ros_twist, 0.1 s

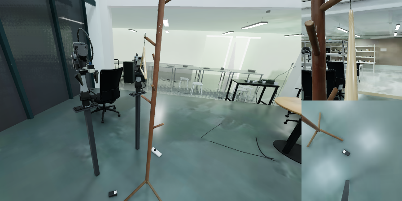R 281 -358 1178, 46 -1 -89, 0 -100 1, 93. L 347 32 1268, 73 -53 43, -58 -81 0, 12. Camera 1148 -680 1417, -63 67 -38, 71 70 5

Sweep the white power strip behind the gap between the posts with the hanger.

right_twist: {linear: {x: 0.000, y: 0.000, z: 0.000}, angular: {x: 0.00, y: 0.00, z: 0.00}}
right_gripper: {position: 0.093}
left_twist: {linear: {x: -0.031, y: -0.043, z: 0.014}, angular: {x: 0.00, y: 0.00, z: 0.00}}
left_gripper: {position: 0.000}
